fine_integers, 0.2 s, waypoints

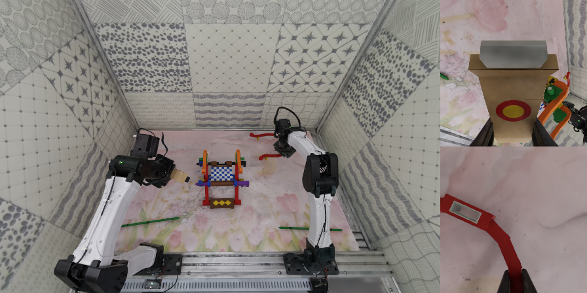R 511 -302 62, 29 -30 -91, -80 -59 -6, 14. L 263 240 265, 46 -24 -85, 74 -43 52, 40. Camera -118 57 881, 64 -1 -77, 0 -100 0
51141,-30223,6196,26176,-13471,6006,1403,26284,23979,26488,22897,13295,3997,3951

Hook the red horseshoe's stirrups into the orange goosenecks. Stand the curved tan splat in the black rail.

51142,-30222,6197,26176,-13472,6006,0,27464,23103,32448,22490,11974,6250,0
